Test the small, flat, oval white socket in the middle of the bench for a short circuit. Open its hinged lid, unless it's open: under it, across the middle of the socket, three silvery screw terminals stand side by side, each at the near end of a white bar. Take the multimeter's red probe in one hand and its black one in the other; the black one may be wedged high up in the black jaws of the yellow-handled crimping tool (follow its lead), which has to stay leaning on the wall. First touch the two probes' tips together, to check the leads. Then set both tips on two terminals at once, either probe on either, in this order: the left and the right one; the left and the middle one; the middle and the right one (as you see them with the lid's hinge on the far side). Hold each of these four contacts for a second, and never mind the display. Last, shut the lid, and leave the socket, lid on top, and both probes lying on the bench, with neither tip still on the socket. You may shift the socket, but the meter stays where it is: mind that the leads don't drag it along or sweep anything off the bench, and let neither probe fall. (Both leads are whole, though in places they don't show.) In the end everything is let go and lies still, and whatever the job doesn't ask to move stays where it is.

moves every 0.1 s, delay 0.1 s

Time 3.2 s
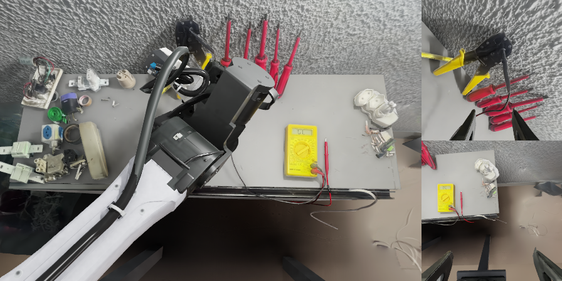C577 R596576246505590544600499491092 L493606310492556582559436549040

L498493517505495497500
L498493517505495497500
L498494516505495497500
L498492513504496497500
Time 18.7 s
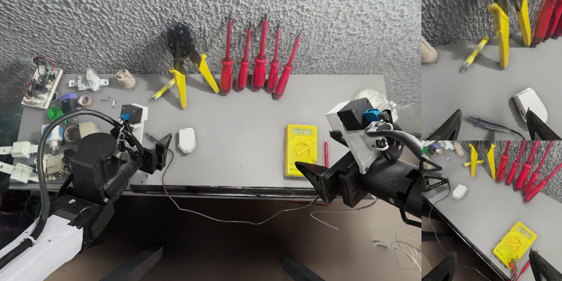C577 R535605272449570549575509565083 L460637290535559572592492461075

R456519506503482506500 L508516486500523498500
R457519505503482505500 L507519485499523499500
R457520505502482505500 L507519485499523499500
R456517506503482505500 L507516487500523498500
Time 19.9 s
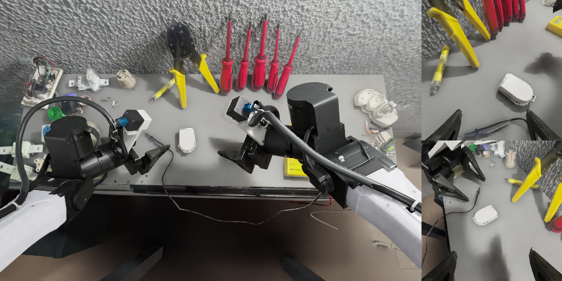C577 R499626284422558525535507593083 L462640287570553548560493420075

R457513508507481508500 L506502493505523495500
R459515506507481507500 L506502493506522495500
R466521502506484506500 L506500494507522494500
R473522500506488506500 L505501493507521494500
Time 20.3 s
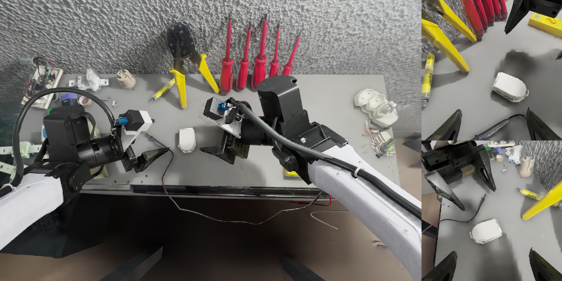C577 R490634287417554517522504598083 L463640287577552537546494412075

R479522498504491505500 L504501494507519493500
R483518498502492504500 L503500495507516493500
R486508498502494503500 L509499496505513494500
R488498499502495504500 L513499496504510494500
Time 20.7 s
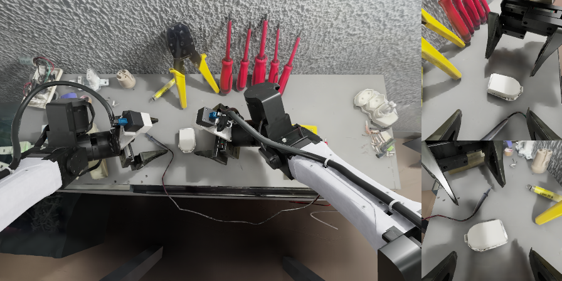C577 R486643287415552512515502599083 L464640287583549527532497405075

R489492500503496504500 L515500496502508494500
R490492500502496504500 L516502495500507494500
R490493499502496503500 L515502496500506495500
R491493499502497503500 L514502496499505495500
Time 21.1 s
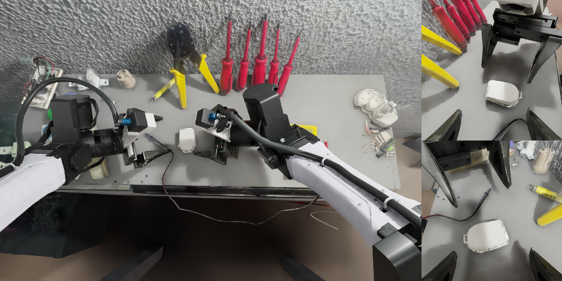C577 R485643287415551512514501599083 L467639287585547525528500404075

R493495499501497502500 L513502496498505495500
R495499498 L513503496498505495500
R498500500 L510503497498504495500
R500502499 L507505496497503495500
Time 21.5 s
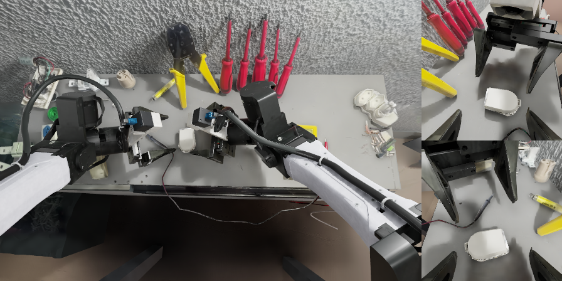C577 R483642287413549510511499599083 L470638287585547523525502403075

L505505496497503496500
L505506495497503496500
L504506495498503496500
L504507495497503496500
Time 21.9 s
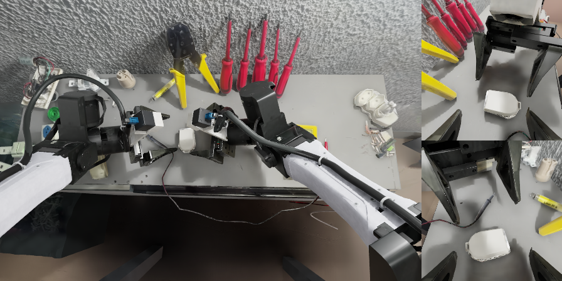C577 R483642287413549510511500599083 L471638288586546523525502403075

L503505495498503496500
L502502496499502497500
L502499498
hold
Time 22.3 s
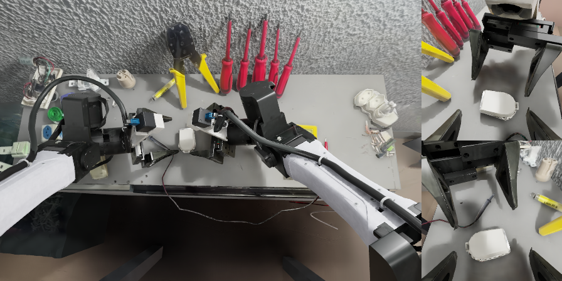C577 R483642287413549510511500599083 L471639287587544520523499403075

hold
hold
L499502499
L499502499
L499502499
L499502499
L499502499
L499502499
L499502499
L499502499
L500502499
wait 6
R498506499 L504506500
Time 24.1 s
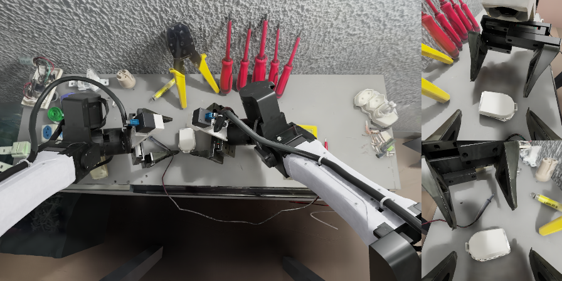C577 R483642287413549510511500599083 L472639286588543520523499403075

R496511497 L507510500
R495514497500499500500 L509514498
R496514496 L508513498497499500500
R497512498 L505511499
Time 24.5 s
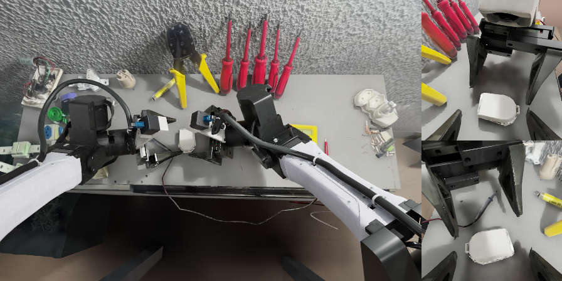C577 R482646286413549508510501599083 L474642286588543520522500403075

R498509500 L504510499
R498507500 L503508499
R498507500 L503508499
R498507500 L503508500
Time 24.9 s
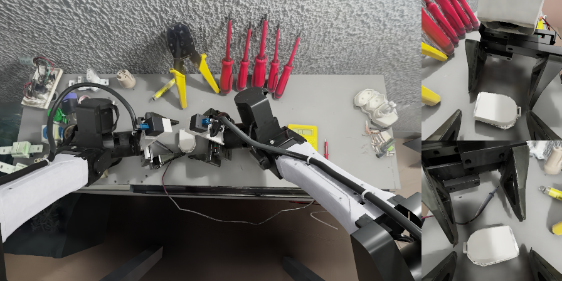C577 R481648286413549508510501600083 L475645286588543520523499403075

R498506500 L503507500
R499504500 L502505499
R499502500 L501502499
R500502500
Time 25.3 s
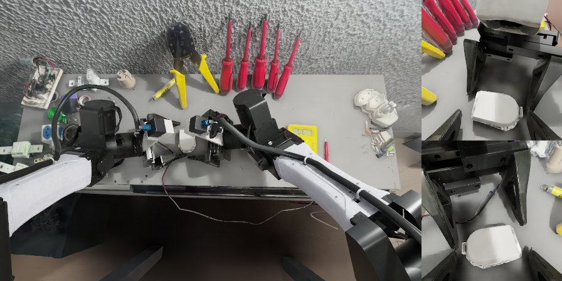C577 R481649286413549508509500600083 L475647286588543520523498403075

R500502500
R500502500
R500503500
R501503499
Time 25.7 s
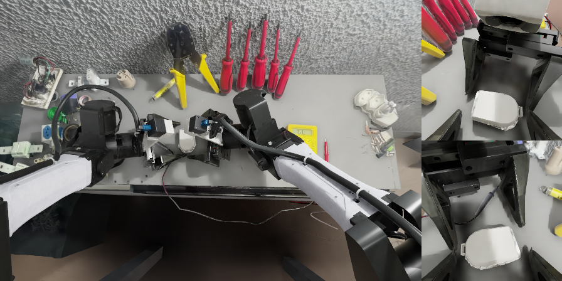C577 R480649286413548509509499600083 L475647286588543520523498403075

R501503499
R501502499
R501502499
R501502498
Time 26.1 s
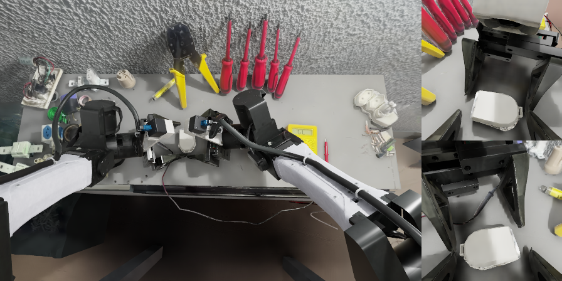C577 R480649286413549509510499600083 L475647286588544520523498403075

R501502498
R501502498
R501502498
R501502498
R501501499
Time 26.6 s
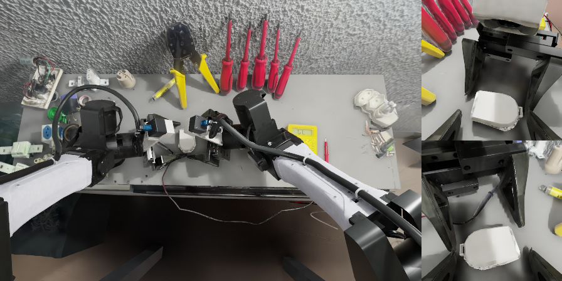C577 R480650286413549509510499599083 L475647286588544520523498403075

R501501499
R501501499
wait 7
R500501499500499500468 L500500500500500500469
R500501499500500500468 L500500500500500500469
R500500499500500500485 L500499501500500500485
